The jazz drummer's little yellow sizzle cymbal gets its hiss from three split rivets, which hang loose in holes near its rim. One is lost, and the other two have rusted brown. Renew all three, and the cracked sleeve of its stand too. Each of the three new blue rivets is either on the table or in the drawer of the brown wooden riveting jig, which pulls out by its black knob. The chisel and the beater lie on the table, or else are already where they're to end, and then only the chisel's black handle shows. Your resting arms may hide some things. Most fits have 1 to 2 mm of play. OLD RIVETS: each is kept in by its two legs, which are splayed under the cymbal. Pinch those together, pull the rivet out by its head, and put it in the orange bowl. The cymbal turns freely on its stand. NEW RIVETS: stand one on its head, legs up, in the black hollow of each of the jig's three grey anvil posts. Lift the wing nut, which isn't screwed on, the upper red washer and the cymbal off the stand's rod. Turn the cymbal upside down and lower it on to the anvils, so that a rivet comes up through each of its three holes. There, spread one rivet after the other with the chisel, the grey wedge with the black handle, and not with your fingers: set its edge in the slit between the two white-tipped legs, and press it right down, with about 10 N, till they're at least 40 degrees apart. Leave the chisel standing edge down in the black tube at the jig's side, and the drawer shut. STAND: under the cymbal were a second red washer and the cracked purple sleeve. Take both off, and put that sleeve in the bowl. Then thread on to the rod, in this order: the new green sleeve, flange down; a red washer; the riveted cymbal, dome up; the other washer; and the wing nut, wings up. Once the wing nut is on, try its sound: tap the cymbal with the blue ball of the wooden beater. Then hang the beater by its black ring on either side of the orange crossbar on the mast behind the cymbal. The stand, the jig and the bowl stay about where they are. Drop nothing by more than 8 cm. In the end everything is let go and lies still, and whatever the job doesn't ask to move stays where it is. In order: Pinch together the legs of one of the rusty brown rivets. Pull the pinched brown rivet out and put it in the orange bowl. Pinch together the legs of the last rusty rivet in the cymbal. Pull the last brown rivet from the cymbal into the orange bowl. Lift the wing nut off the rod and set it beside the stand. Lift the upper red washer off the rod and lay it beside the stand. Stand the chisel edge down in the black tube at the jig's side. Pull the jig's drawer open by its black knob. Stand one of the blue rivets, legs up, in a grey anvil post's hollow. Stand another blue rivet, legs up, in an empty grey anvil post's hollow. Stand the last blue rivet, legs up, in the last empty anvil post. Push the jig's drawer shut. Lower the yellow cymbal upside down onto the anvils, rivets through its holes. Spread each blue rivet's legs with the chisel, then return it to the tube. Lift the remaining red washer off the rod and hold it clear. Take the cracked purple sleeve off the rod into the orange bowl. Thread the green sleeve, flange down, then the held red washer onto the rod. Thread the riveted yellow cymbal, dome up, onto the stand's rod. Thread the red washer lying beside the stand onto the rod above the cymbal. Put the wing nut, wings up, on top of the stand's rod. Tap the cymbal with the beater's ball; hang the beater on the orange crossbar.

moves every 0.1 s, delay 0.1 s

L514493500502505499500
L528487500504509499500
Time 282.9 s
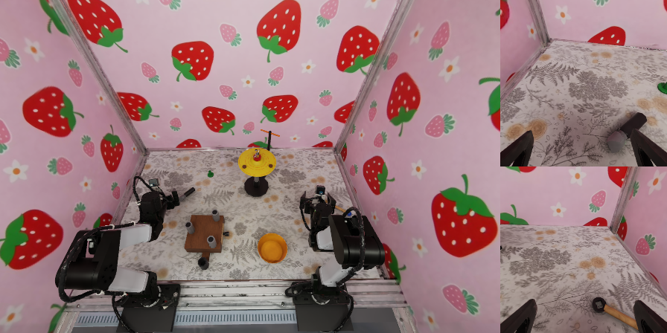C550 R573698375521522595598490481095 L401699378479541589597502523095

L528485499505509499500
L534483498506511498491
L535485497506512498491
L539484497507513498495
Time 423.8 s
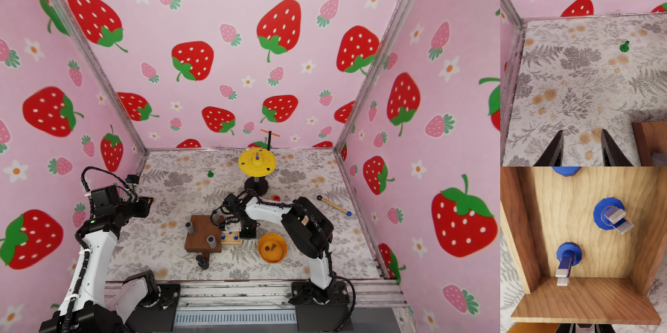C550 R497721336501600499502501600018 L398676355506566575600500492037

R517498500501501501500
R516498500
R513498500
R511498500
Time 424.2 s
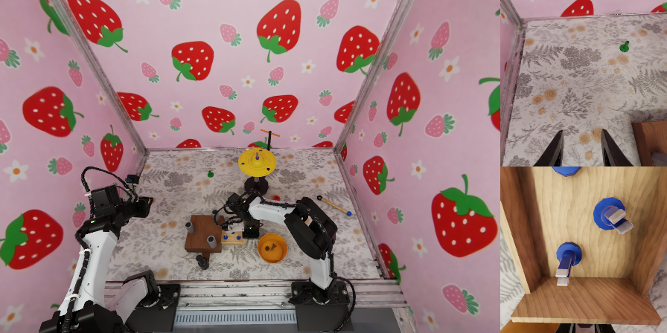C550 R500720336501600499502501600018 L398676355506566575600500492037

R509498500
R508499500
R508498500
R508498500501501501519
R506498500501501501519
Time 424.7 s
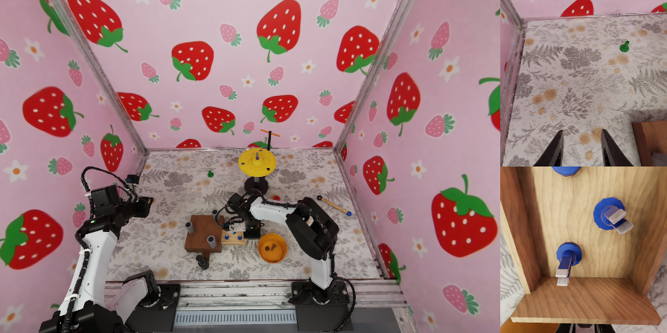C550 R501720336501600500503500600021 L398676355506566575600500492037

R501500498499500501512
R500508492496499500500
R500511491495499499500
R500510492496499499500
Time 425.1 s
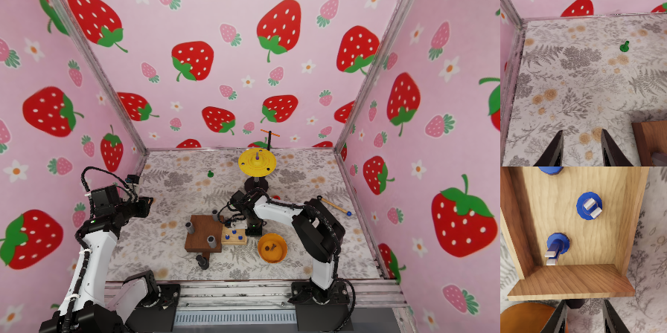C550 R502717338499600504504496600036 L398676355506566575600500492037

R499509493496499499500
R499507494496499499500
R500506496
R500502498
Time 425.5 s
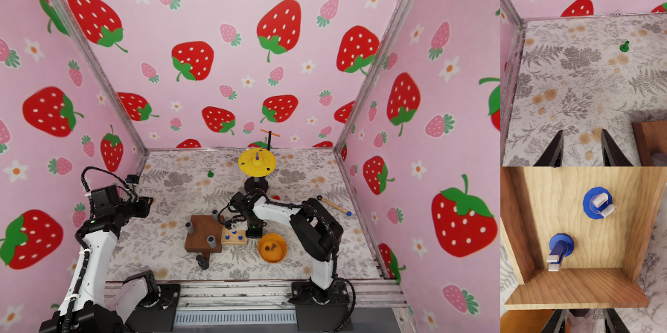C550 R502720337500600501504499600036 L398676355506566575600500492037

hold
hold
hold
R501483499
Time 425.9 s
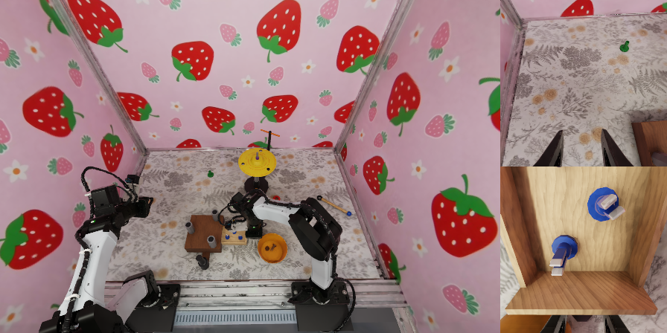C550 R502720337500600500503500600036 L398676355506566575600500492037

R501467499
R487457498500500504500
R474452498502499508500
R462463495502499512495
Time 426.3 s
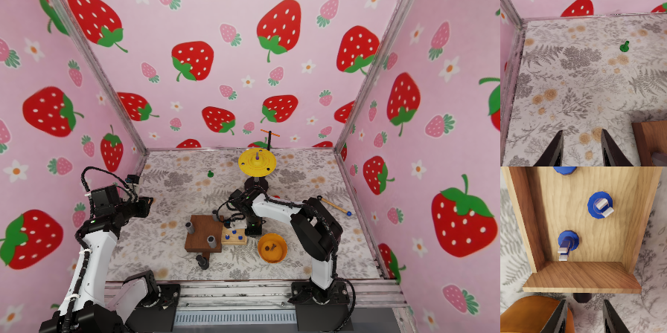C550 R501714337500600499503501600036 L398676355506566575600500492037

R457477492501499513495
R458488493500500513494
R461493497500501512500
R463495501501502512500
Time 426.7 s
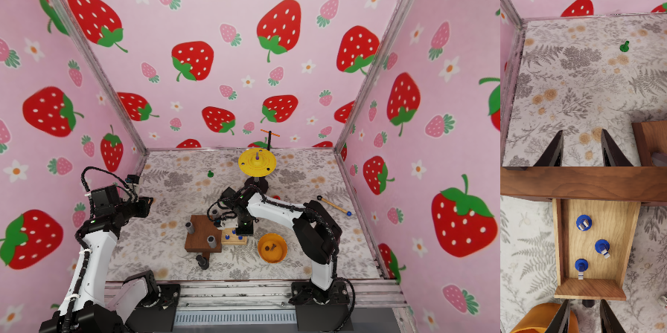C550 R490708334490600499499501600030 L398676355506566575600500492037

R466497502501502511500
R470496502502502510500
R472495503502502509500
R475494503502502508500
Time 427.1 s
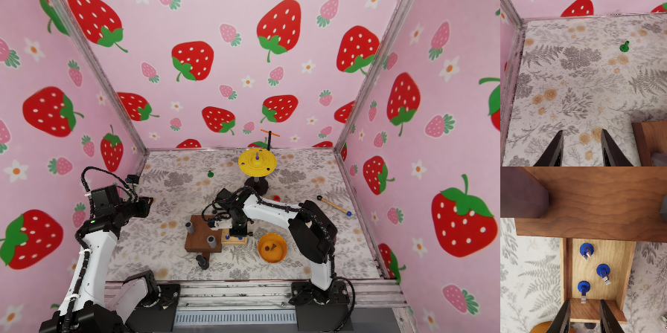C550 R483709334483599498498501600029 L398676355506566575600500492037

R477494503502501507500
R478495503502501507500
R479495503502501507500
R479495503501502507500
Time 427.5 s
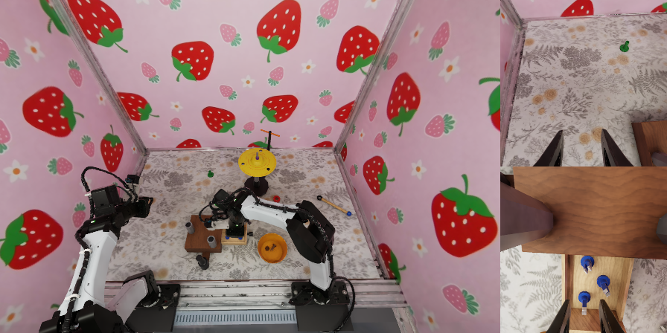C550 R479709333480598498498501600029 L398676355506566575600500492037

R481494503501502506500
R484494504502502505500
R486494503502502505500
R488494503502502504500
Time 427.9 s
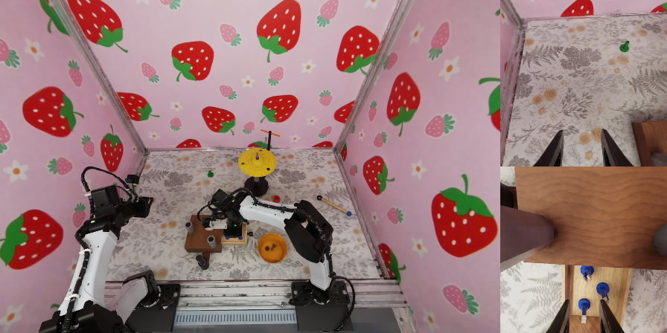C550 R477709333478598498498501600029 L398676355506566575600500492037

R489494503502502504500
R490494503501501504500
R491495503501501503500
R493496502
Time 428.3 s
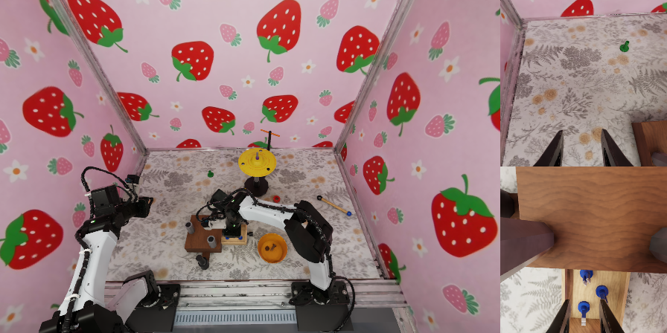C550 R476709334476597499499501600029 L398676355506566575600500492037

R496498501
hold
hold
hold
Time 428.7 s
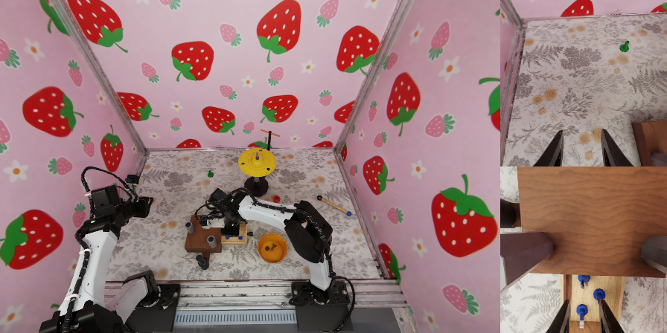C550 R474708334475597500499500600029 L398676355506566575600500492037

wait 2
R498509502501500501500
R496516503501500502500
R496519503
R500523500
R503521498
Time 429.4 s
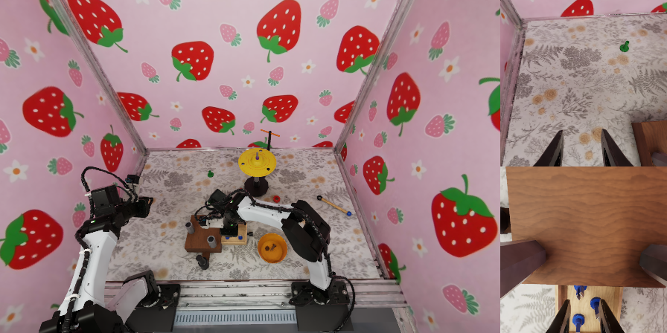C550 R472711335473596501499499600029 L398676355506566575600500492037

R504518498
R504515498
R504514498
R505515497
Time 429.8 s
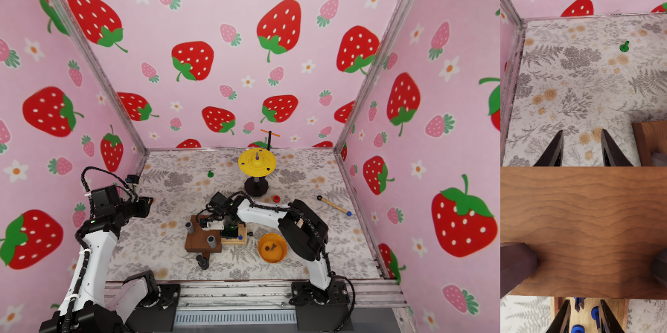C550 R472715335472596501499499600029 L398676355506566575600500492037

R506516496499500498500
R506516495498500497500
R505513496498500497500
R506509496
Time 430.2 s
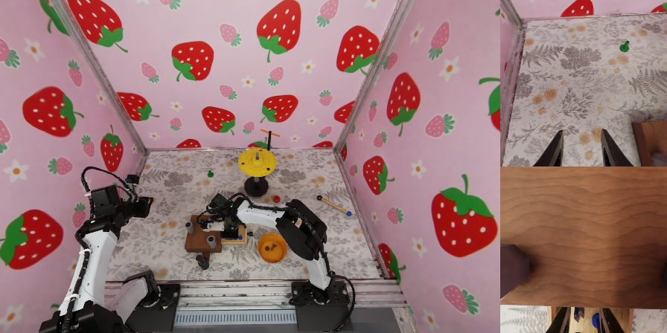C550 R472718335473596501499499600029 L398676355506566575600500492037

R505506496
R505505496
R505505496500500499495
R505505496500500499495
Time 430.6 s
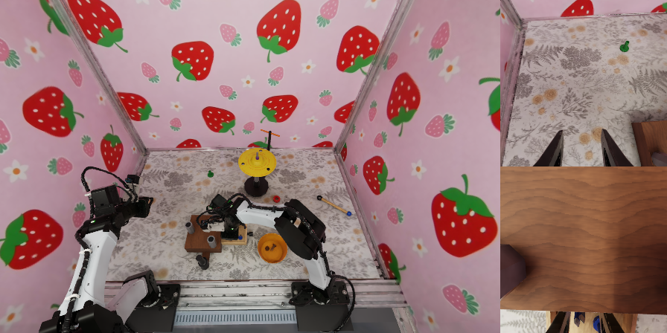C550 R472718335473596500500500600028 L398676355506566575600500492037

R505504497500500499495
R503501499500500499495
R500498501500500500495
R500498501500500500495
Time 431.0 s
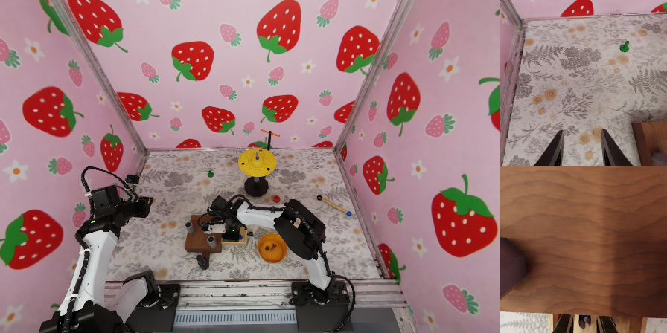C550 R474720334475597499499500600021 L398676355506566575600500492037

R500498501500500500495
R500498501501500500495
R500498501501500500495
R500498501500500500495
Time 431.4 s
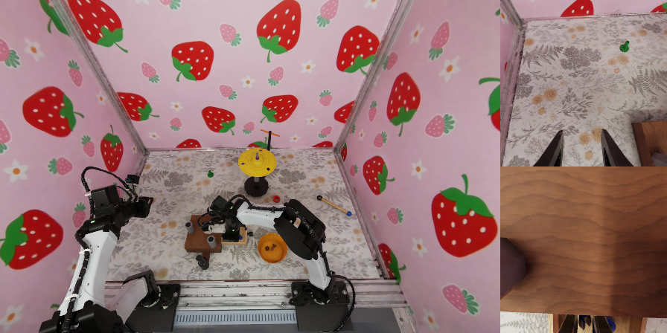C550 R474720334475597499499500600013 L398676355506566575600500492037

R500498501500500500495
R500498501500500500495
R500498501501500500495
R499498501501500500495
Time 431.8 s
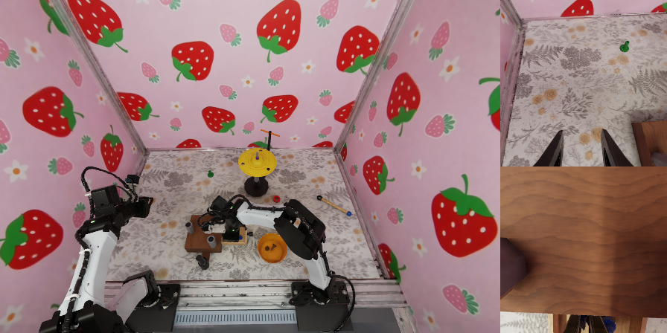C550 R474720334475597499499500600009 L398676355506566575600500492037

R499498501501500501495
R500498501501500500508
hold
hold
hold
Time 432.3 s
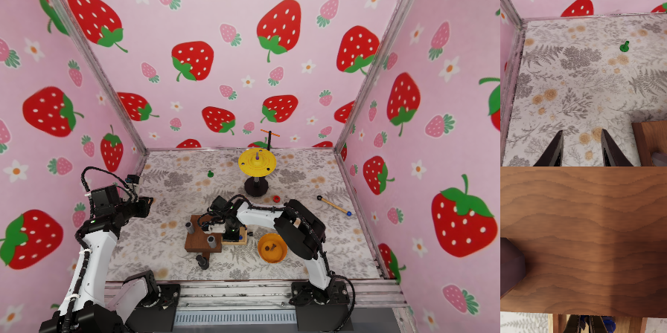C550 R474720334475597500499500600009 L398676355506566575600500492037

R499498501
R499498501
R499498501
R499498501
R499498501
hold
R499498500
R499499500
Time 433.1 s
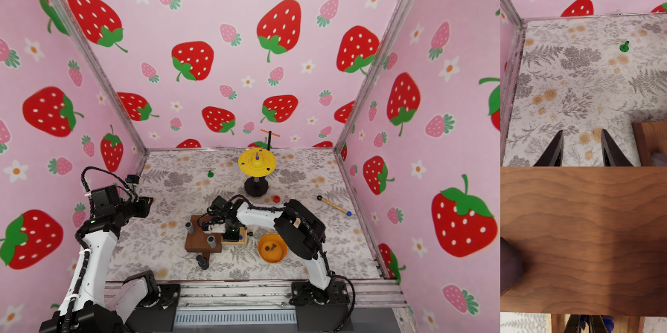C550 R474720334475597501499499600009 L398676355506566575600500492037

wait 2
R499486499
R500472499
R500460498
R501456497
R499454490
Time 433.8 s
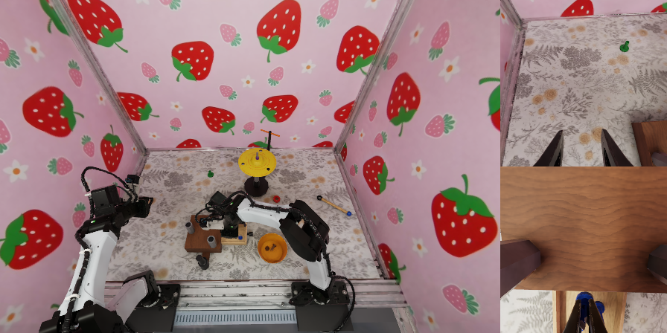C550 R472710335473596502500497600009 L398676355506566575600500492037

R498454484497500497500
R489457472496500495500
R482460465496501495500
R486480470496502494500
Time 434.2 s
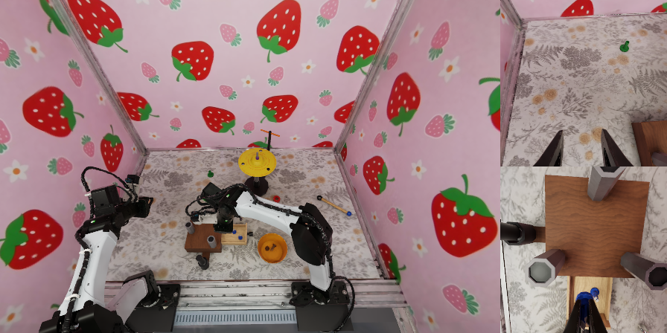C550 R465689330469595503497496600009 L398676355506566575600500492037

R495503479496503493500
R504523489495504490500
R504528495496504490500
R500527497497503492500
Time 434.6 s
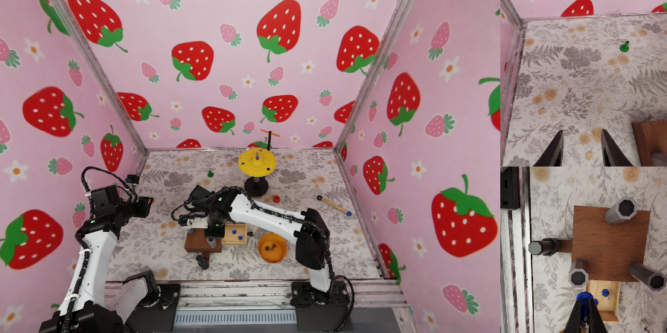C550 R462685324470595502498497600009 L398676355506566575600500492037

R497525495497502494500
R496522495498501495500
R497520497498501495500
R498520500498501495500
